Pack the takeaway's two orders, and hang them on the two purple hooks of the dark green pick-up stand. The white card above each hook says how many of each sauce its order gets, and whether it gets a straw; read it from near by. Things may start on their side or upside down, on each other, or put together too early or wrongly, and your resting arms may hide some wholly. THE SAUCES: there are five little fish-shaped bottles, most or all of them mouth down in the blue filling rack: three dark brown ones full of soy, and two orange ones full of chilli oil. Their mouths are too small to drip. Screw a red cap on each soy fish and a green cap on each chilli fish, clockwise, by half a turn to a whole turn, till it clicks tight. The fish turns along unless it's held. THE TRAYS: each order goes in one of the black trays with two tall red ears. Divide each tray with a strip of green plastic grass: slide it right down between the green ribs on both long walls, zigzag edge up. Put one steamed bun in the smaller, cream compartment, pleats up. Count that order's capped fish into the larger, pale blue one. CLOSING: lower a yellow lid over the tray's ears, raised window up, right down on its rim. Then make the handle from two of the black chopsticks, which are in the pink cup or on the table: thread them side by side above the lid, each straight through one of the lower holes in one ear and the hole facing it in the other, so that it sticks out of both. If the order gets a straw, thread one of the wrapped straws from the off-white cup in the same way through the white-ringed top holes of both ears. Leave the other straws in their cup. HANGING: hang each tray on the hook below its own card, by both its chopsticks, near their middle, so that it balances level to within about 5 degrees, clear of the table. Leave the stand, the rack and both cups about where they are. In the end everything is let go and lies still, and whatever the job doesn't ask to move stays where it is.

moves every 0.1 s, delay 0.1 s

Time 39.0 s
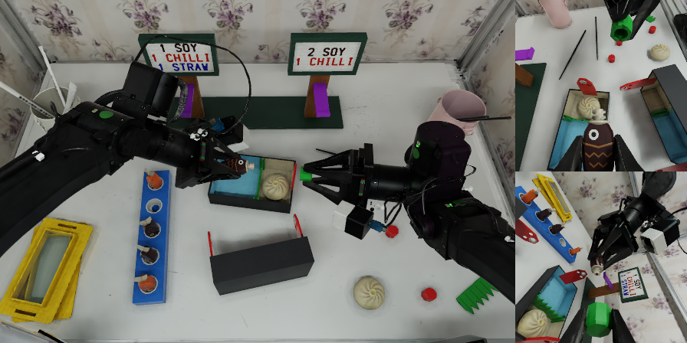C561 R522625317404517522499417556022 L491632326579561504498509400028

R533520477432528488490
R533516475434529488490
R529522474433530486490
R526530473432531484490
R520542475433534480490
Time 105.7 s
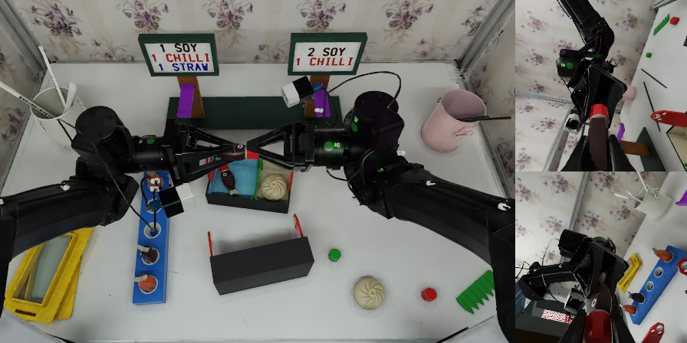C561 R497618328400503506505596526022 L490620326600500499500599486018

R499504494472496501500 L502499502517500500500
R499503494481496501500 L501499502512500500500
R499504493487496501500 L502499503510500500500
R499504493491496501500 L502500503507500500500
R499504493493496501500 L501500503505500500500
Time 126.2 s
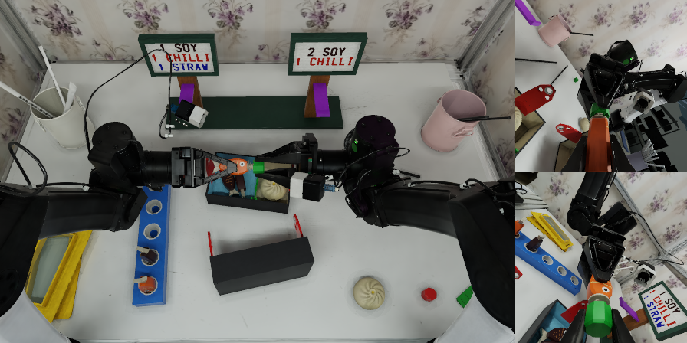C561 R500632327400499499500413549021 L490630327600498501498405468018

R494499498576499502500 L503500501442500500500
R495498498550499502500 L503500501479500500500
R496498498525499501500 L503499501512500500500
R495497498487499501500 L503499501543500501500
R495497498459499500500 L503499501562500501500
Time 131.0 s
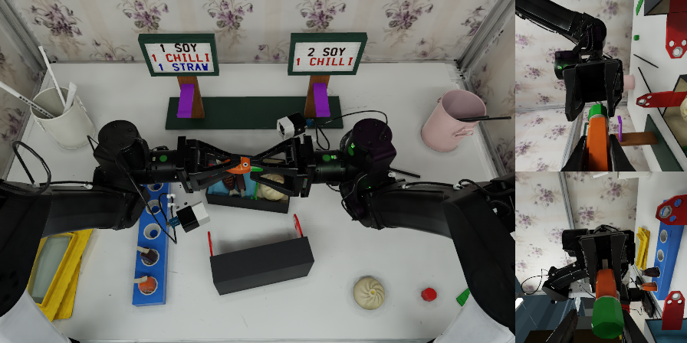C561 R499630326400500500500600493037 L492633328600503502497600501018

R544505497503508497500 L503511505444478502500
R547501490511516491500 L502511509435470502500
R544501487517521486500 L501512513432465502500
R541506486520524477500 L499517516431461501500
R541516489519525470500 L497524517431458501500
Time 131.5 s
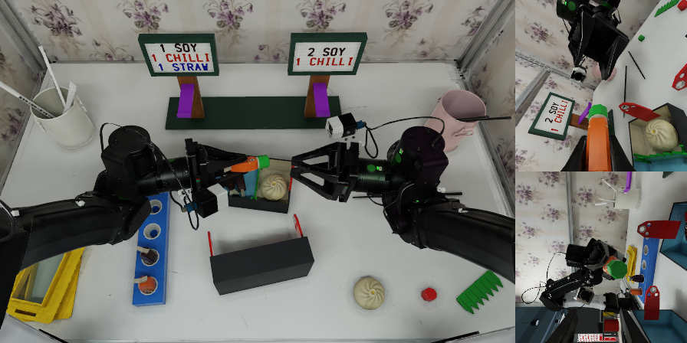C561 R517625323403506523509599511037 L495635330595516526504577436018

R543526491515523461500 L495526518435454501500
R547534491511521455500 L493521520440451501500
R549538489506515448500 L491517519447447500500
R550535487505510443500 L489516517453445500500
R552533483502503438500 L487516516460442500500
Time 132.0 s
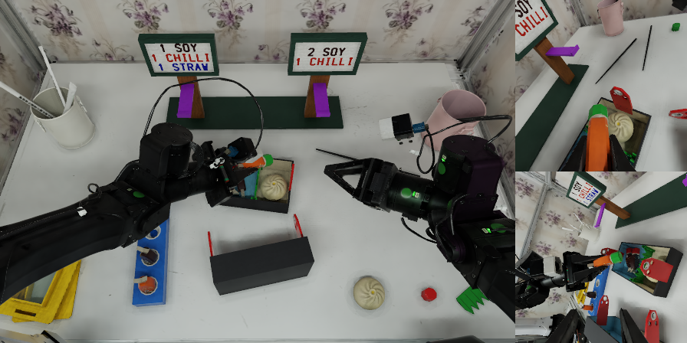C561 R535626321429543555564571527037 L499643335569551551552514416018

R555534477499497435500 L486517516466440501500
R555532475494490435500 L484522516473439502500
R554529472490484436500 L482525514478439503500
R543527474487483447500 L479525512487441503500
R535523474487484459500 L478521512495443503500
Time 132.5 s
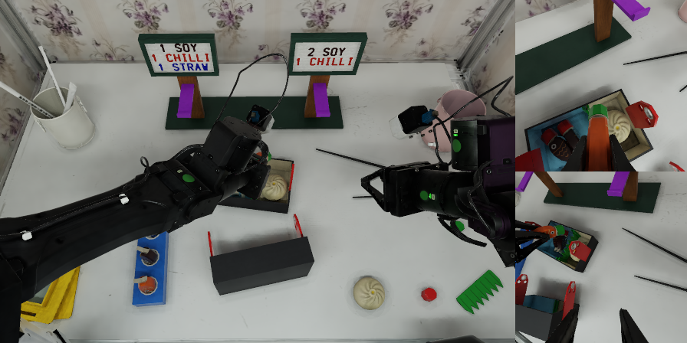C561 R551630317467579552592517534037 L502649340532570564591495459018

R523518478489489474500 L478525509500457503500
R513511484492494485500 L480530507503469503500
R505506489494496493500 L481530505503481503500
R501503492495498496500 L486529504504489502500
R499502494496499498500 L489524502503494502500
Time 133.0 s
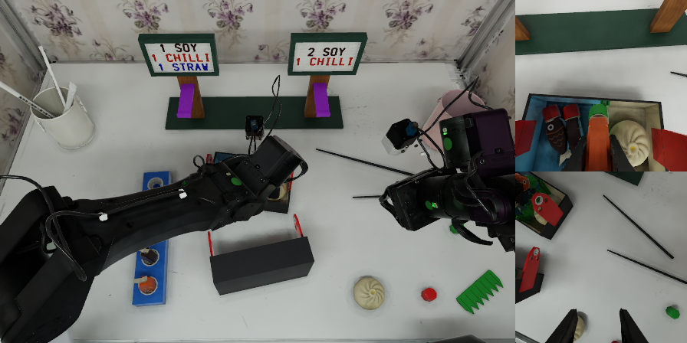C561 R557634313481588544591499541037 L499660342506571570600497494018

R498502495496499499500 L492520501502496502500
R498502496496499500500 L495509503503497501500
R499501497 L496501503503498501500
R499500498 L494500502503498502500
R498500499 L494501501502498502500
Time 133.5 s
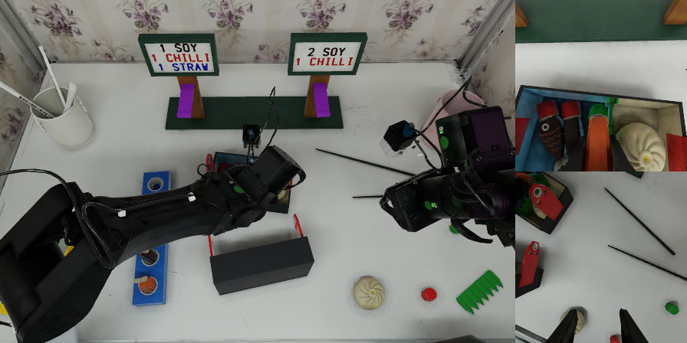C561 R557635312482589541591500542037 L498665342505571570600497496018

L494501501502498503500
L494501501502499503500
L494501501502499503500
L495502500
L497501500
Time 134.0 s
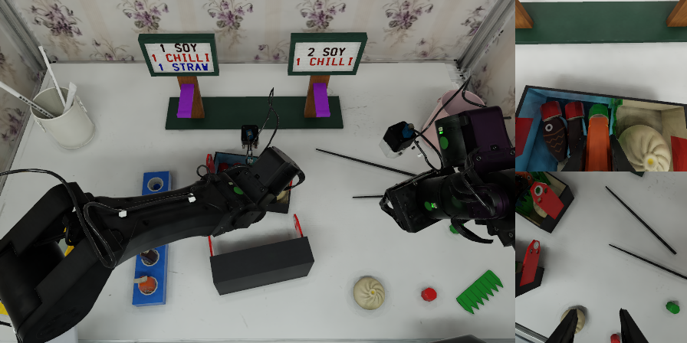C561 R557635312481590540591500542037 L497665342503570571600498498018

L499500501
hold
hold
hold
R500500500501501500495 L501500500500501500514
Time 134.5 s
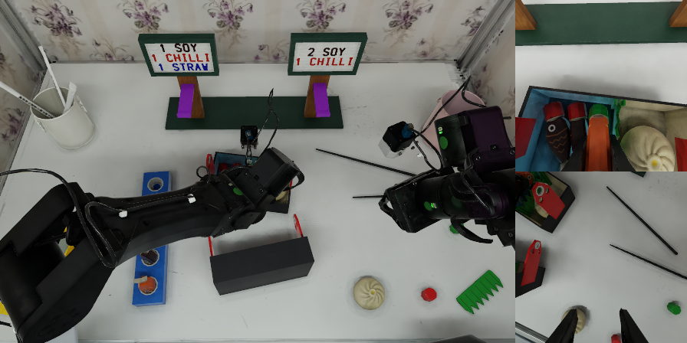C561 R556635312481590540590500543037 L497665343502570572600499497018

R500500500501501500495 L501500500500500500508
R501500500501501500490
R502500501501501500491
R502500500501501500494
hold
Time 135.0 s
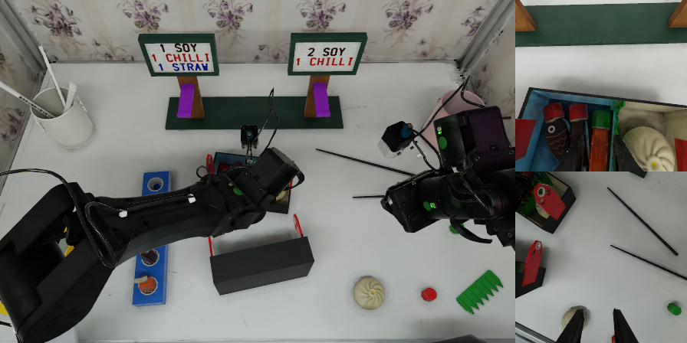C561 R556634312480589541590500543024 L497665343503570572600499497027

hold
R502501499
R502503499
R511502509497494497500 L500494497
R520501520496487494500 L500487494
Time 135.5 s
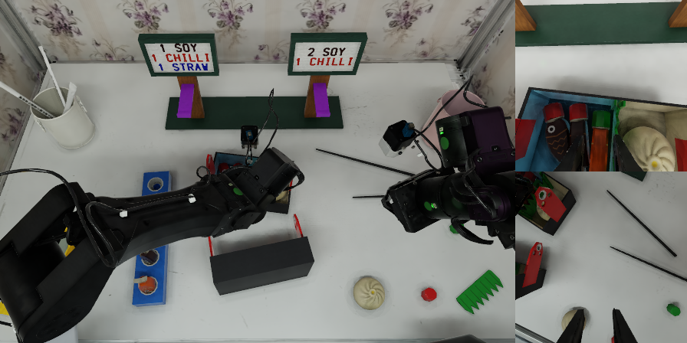C561 R556634312480589541590500543024 L497665343502570572600500497027

R537501538494475490500 L499470489
R545501549492463487500 L500453486
R546515549492457489500 L494438481499501498500
R541531542492454491500 L486428480499501497500
R535550532492455495500 L459445473494501500500
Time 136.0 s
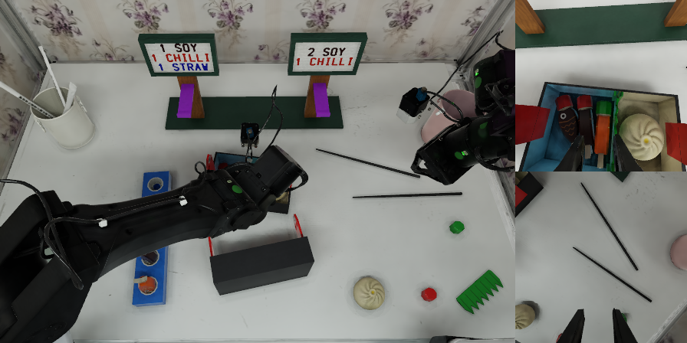C561 R577639333483595527573494568024 L495653338502571570600501496027

R532558531494457498500 L438468466487503503500
R528555530496463501500 L419490461481504506500
R524548529498467502500 L412502458478505508500
R514528520500476502500 L416506455478508507500
R505514511501483502500 L421506454480510506500
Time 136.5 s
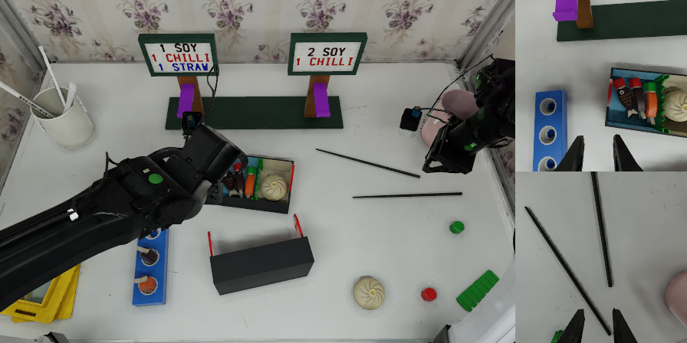C561 R591661346478597512541498591024 L462645326496582556600507497027

R498504502500489503500 L423509454483511503500
R497501499499493503500 L426512455486511501500
R496502498498495503500 L429519457491512498500
R495504497497497503500 L433522459495514496500
R495504497497498503500 L437524462499516494500
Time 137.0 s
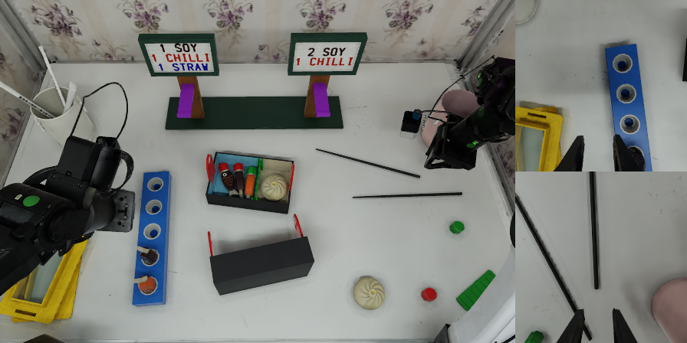C561 R591661347478597513535495594024 L429650312494589544600508497027

R496504496497498504500 L441523468503518493500
R497503496497498503500 L447521474506519493500
R497502496497499502500 L451519479508521493500
R498501496 L468512489509522494500
R498500497 L482506497510522496500
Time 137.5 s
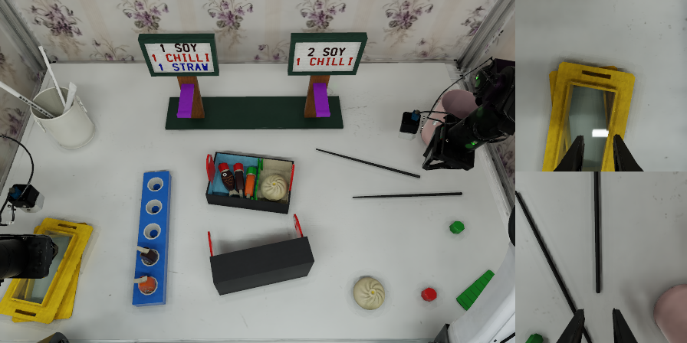C561 R590662346475596511533498594024 L398661297503591542600499495027

L500501505510520497500
L506494509510515499500
L507491509509510499500
L507492508508507499500
L506493507507505498500
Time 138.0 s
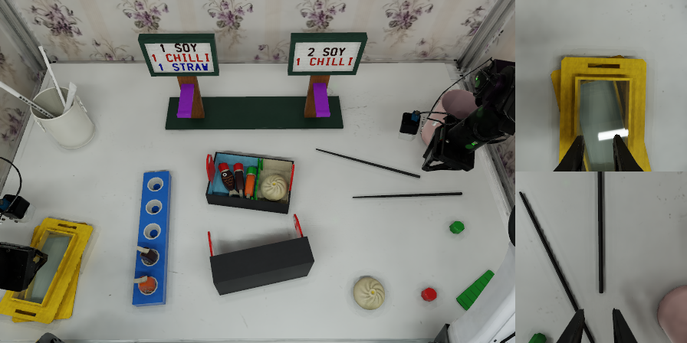C561 R590662346475596510533499594024 L398663297509590543598499482026

L506493506506503498500
L505494505505502498500
L503495504504501499500
L502497502
hold
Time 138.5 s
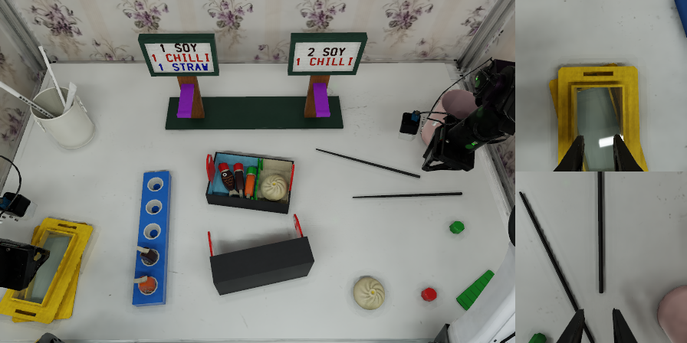C561 R590662346475596510533499594024 L399661299512587548598498479026

hold
hold
hold
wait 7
L499502501499500500540
L499504502499500500540
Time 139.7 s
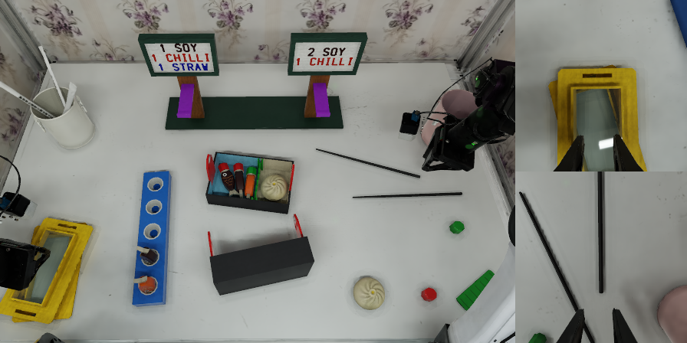C561 R590662346475596510533499594024 L399661299512587548598498479044

L499507503499500500538
L499510504499499500518
L499513506499499500509
L498513507
L499514509
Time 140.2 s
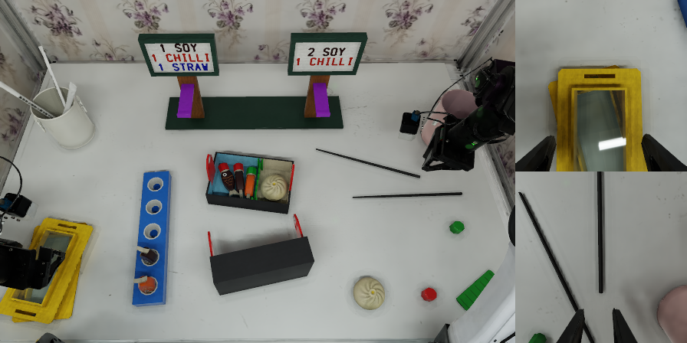C561 R590662346475596510534499594024 L399664300512587549598498480082

L499513509
L499512509
L499511508
L499509507
L499509507
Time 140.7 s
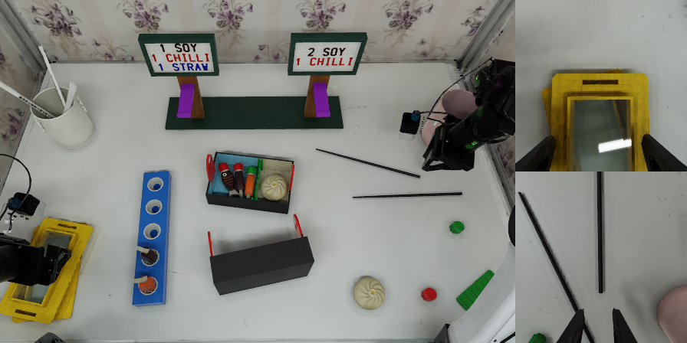C561 R590662346475596510534499594024 L399668302512587549598498480082

L499509507
L500510506
L500507504
L500504503
L500503502
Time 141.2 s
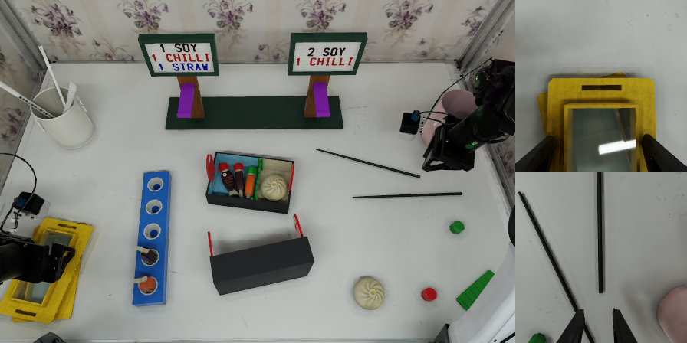C561 R590662346475596510534499594024 L399670304511586549598498481082

L500503501
L501503501
L501503500
L501503500
hold
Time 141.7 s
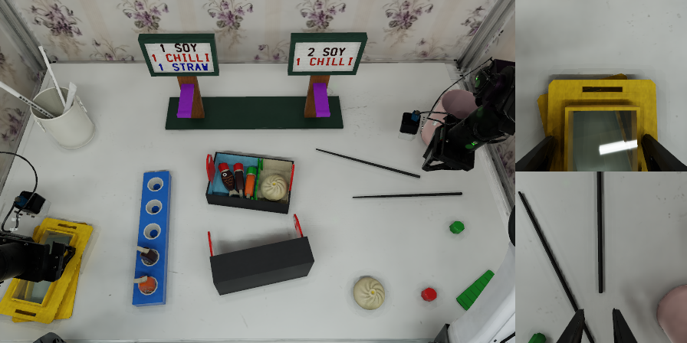C561 R590662346475596510534499594024 L399671304511587548598498480082

hold
hold
hold
L500500500499500500495
L500500500499500500495
L500500500499500500490
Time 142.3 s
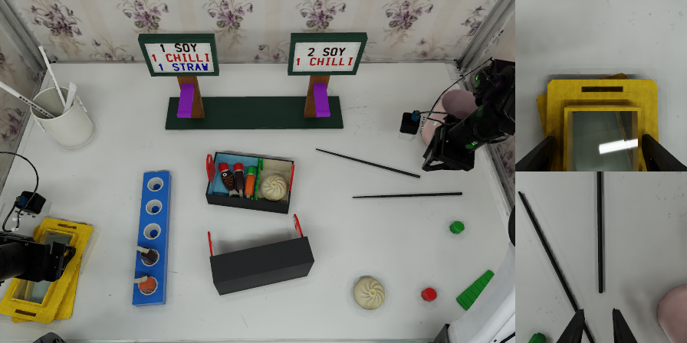C561 R590662346475596510534499594024 L399671304511587548598499480078

L500500500499500500490
L499500500499500500490
L499500499499499500490
L499500499500499500490
L499500499500499500490
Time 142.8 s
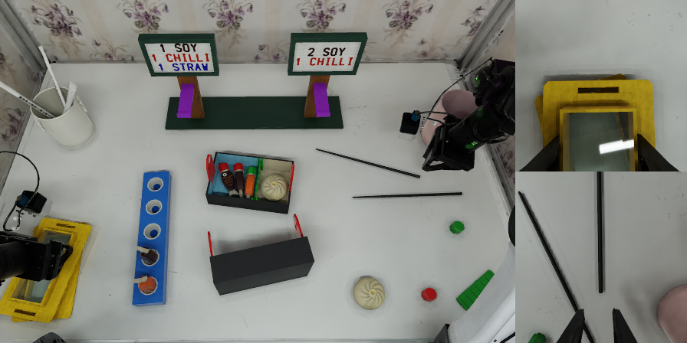C561 R590662346475596510534499594024 L399671304511587548598498480066

L499500499500499500495
L499500499500500500495
R496496496 L500490499500500500495
R492493491 L500481499500500500505
R485485483 L512465504500505500500
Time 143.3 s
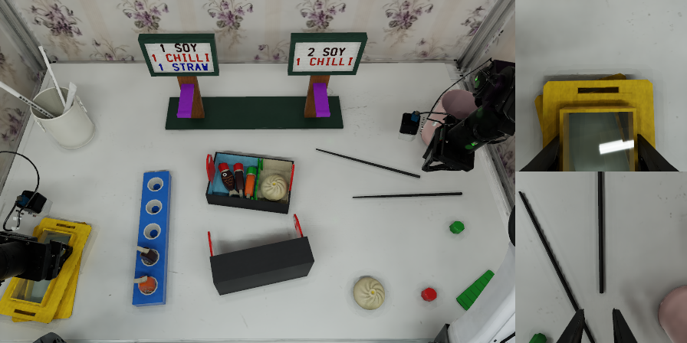C561 R590663345475596509534501594024 L399670303512588546598497480066

R479474479503501500500 L523451510501510500500
R481468482509509498500 L547447518502519500500
R485469486512517497500 L566452519501525499500
R498474494519532497500 L578459518499528498500
R508476503525542498500 L577460518498528497500
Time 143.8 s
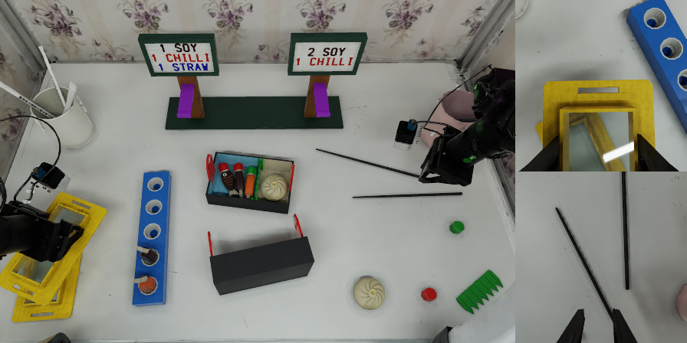C561 R584655334478596517546495589024 L418653311522587543589500454066

R515477509532550502500 L574458521499527498500
R520473517538554505500 L572460522499527498500
R523471522543556511500 L573467522499528499500
R525467525546556515500 L574472522499529499500
R527462526550553521500 L576482523499530499500
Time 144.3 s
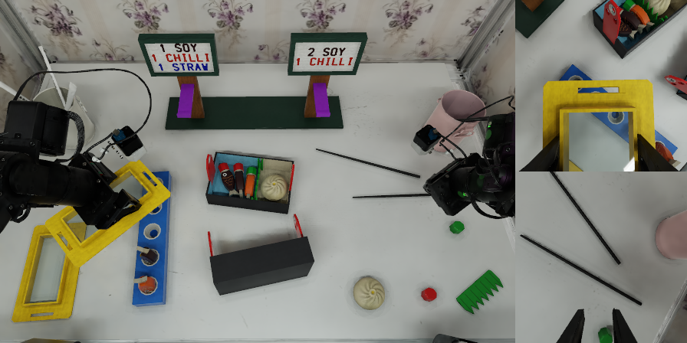C561 R586654329498583556588475539024 L449639320538588529562499422066

R528457526554551525500 L578489524500532499500
R529452524558546530500 L580496524501534498500
R528447523561542533500 L582500525502536497500
R526444521557534530500 L584502525502537496500
R522441519553526526500 L585503524502538496500
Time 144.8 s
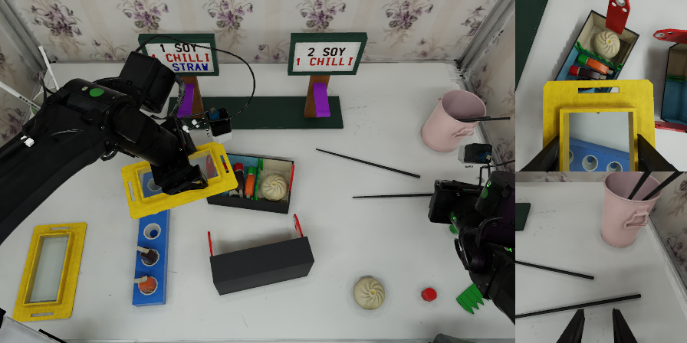C561 R593653331519549585597503477024 L481639332545589509524498403066

R517443518542517517500 L578505519501536495500
R513451513531511509500 L569507513500533495500
R509458510522506504500 L542508502498524496500
R507467507516504501500 L521508495498515496500
R506476504511503500500 L506503489497509497500
